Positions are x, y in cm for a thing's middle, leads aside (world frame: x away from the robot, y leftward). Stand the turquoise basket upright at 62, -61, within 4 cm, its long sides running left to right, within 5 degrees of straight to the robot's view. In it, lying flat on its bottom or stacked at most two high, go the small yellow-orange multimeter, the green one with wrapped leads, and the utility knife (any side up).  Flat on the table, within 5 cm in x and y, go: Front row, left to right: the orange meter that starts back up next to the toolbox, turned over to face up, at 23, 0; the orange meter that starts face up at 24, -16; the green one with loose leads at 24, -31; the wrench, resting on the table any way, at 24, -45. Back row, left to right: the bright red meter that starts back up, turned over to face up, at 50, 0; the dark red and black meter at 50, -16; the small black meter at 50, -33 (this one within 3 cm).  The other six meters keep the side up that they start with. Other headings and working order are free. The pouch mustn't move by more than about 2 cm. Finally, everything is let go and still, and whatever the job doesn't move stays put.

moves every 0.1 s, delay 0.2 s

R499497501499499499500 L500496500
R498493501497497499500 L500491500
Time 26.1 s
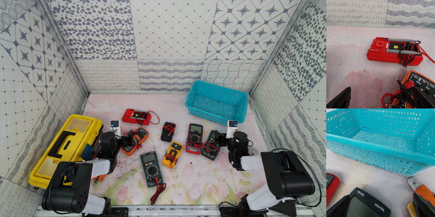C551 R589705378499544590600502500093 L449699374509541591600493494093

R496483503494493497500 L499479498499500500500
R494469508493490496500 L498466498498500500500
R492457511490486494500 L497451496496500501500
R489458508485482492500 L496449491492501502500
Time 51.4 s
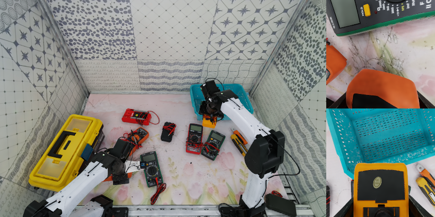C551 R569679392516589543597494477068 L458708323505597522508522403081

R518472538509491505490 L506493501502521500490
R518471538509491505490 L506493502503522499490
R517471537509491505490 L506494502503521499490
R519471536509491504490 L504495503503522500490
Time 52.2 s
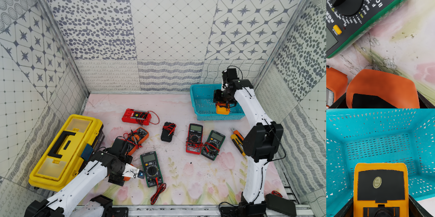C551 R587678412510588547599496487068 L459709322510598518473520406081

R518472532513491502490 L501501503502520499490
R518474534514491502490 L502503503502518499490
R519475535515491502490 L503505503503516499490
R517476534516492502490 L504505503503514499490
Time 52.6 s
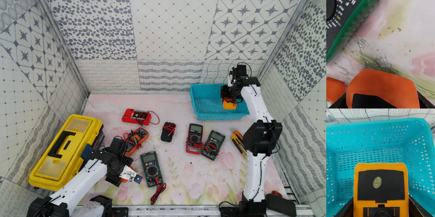C551 R599678423507585551600495493068 L457712320512599513455517412081

R516482533516492501490 L503503503503510498490
R515487533516492501490 L503502504503507498490
R508483532516493501490 L504500505503505498490
R504492529513494502490 L505499506503504498514
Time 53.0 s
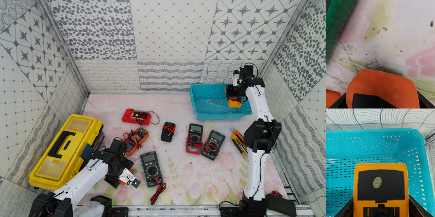C551 R608683429505583555600495499068 L456715319512599510446514417081

R501497526511495502490 L505498506503503498513
R498491523511495503490 L505498507503503497512
R496495519509496503490 L504498503502502498500
R495501516506497504490 L504498501
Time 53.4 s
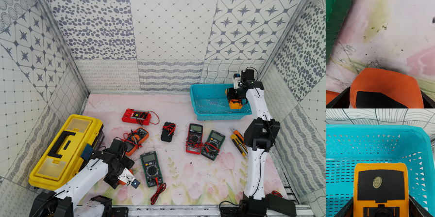C551 R611693433503584554600494502068 L457715320512599511444516419092

R494500514506498504490 L504497501
R493509512504499504490 L503493500
R493512511504499504490 L502488500
R494504512505499504490 L502487500
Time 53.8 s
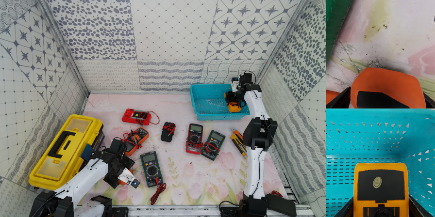C551 R612703433502587550600495504068 L457715320512599511443516419092

R494506513505499504490 L500472499
R494507514506499504490 L499459498
R494498515508499503490 L499462497
R494500512507500504490 L499462493499498498500
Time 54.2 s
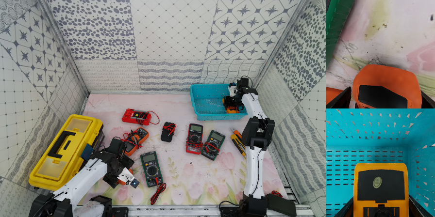C551 R612712432501589546600496504068 L456712320512599512443517419092

R494504510505500503490 L499464487496496498500
R493510504502500503490 L503467488496489498500
R492514499498500503490 L506474489496483497500
R492513497497500503516 L510486488495477497500
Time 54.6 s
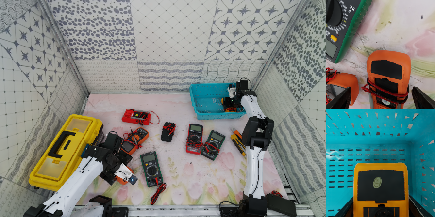C551 R612715435500587550600498505068 L456699322513598515445519418092

R492513495497500503516 L512492490494473497500
R493513496497500503514 L513493494496470496500
R493505498498500503500 L513493498497468496500
R493502500 L514493499497467496500
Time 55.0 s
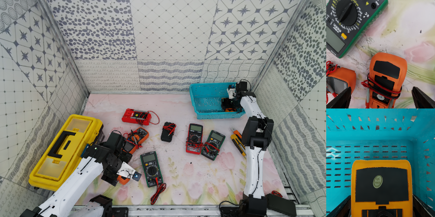C551 R612718434500588548600498505082 L459698319512599513463516408092

R493501500 L515493500497467495500
R493497500 L515493501498467495500
R493492500 L516493502499467495500
R493481500501501503500 L517492503500467494500
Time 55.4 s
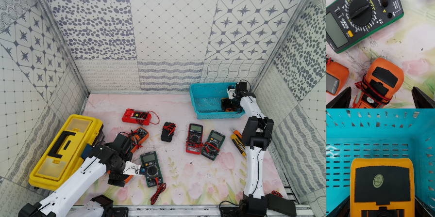C551 R612718434500588548600498505082 L462698318510599511491512401092

R493468500502501502500 L517492504501466494500
R493454500503501502500 L516491505501468494500
R492440500505501502500 L516492506502469494500
R492437503507501502500 L514492506502474494500
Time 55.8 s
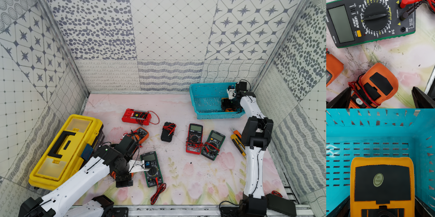C551 R612717433499589545600498505082 L466699317509599512519510402092

R489435496507502503500 L514492505502475494500
R486429490506503503500 L515492505502474494500
R487431491507504503500 L513492505502478495500
R483432484507506503500 L514491505503478495500
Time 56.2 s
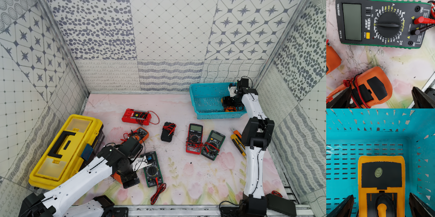C551 R612709431500589545600498505082 L469699317508599514541510409092

R478440476505508504500 L514491506503477495500
R476448475504507504500 L514491505503479495500
R473447478506508504511 L514491506504478494500
R472449475507509504511 L513491505504478494500
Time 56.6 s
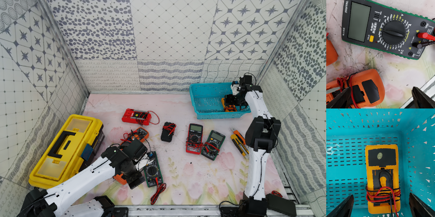C551 R609700423502590543600498500082 L472700317507599515557508419092

R473452472507511504506 L514491505504479494500
R473453472509511504500 L514491505504478495500
R473453473511512503500 L514491506504477495500
R475456474511512503500 L514491506504478495500
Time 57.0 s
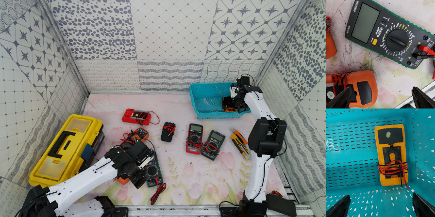C551 R603695411504592539600498494092 L474700317506598518571508430092

R475460474511512503500 L514491506505477495500
R475465471510513504500 L514491506505477495500
R476470472510513504500 L513491506505478495500
R476473472511513504500 L513490507505477494500
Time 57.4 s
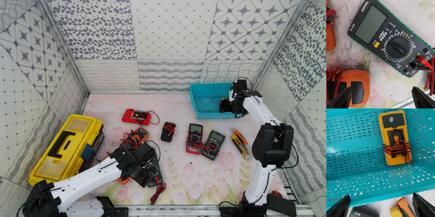C551 R596691399508592539599498485092 L477700317504598520583508445092

R476475473512513504500 L513490506505477495500
R477478474511513504500 L513491505505478495500
R477481475512513504500 L513491505505478495500
R477485475512513504500 L513491505506477495500
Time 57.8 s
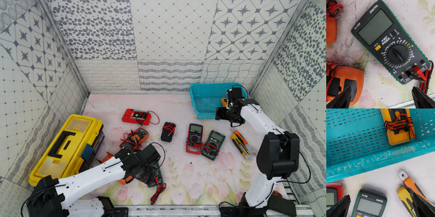C551 R591692388511592538598497478092 L480700317503597522591507460092

R478487474511513504500 L513491505506477496500
R478488475511513505500 L513491505506477496500
R478490476512514505500 L512492505506477496500
R479492476511514505500 L510491505506478496500
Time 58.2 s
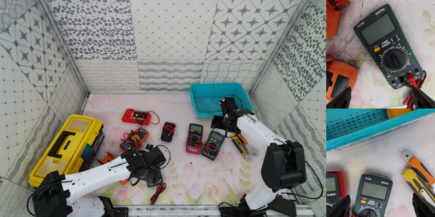C551 R584695375515591538595497470092 L483700317499597525598506480092

R479494476511514505500 L511491504506477497500
R481494479511514505500 L510491504506477497500
R483494482511513505500 L509492503505478498500
R486494488511512505500 L506493502505479498500
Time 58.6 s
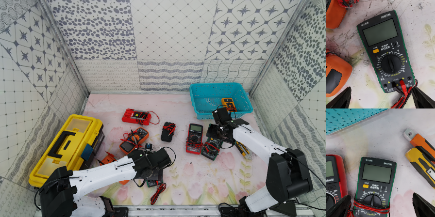C551 R579700363519590538592497462092 L487700318496596528600504500092

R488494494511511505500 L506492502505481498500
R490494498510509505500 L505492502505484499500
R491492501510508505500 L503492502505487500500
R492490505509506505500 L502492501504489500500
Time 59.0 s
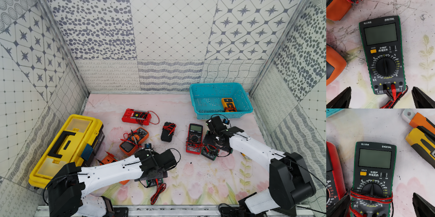C551 R576705358522590538590497456092 L490700319494595529598501517092

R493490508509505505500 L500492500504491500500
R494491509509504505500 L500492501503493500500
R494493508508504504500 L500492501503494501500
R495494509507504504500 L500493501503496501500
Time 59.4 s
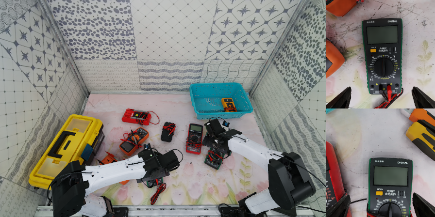C551 R576706357522589540588499453092 L490700319492595530597500526092

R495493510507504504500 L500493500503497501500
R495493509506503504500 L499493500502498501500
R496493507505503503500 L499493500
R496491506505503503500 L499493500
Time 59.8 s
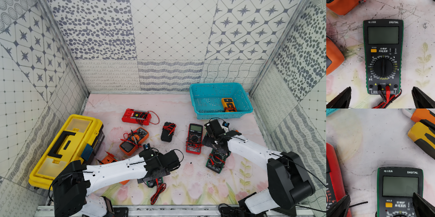C551 R575707358522588541588500453092 L491700319491595530596499529092

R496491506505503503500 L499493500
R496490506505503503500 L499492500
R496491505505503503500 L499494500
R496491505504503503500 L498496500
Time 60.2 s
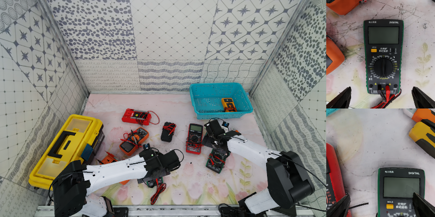C551 R575708359521588542588501453092 L491699319491595531596499529092

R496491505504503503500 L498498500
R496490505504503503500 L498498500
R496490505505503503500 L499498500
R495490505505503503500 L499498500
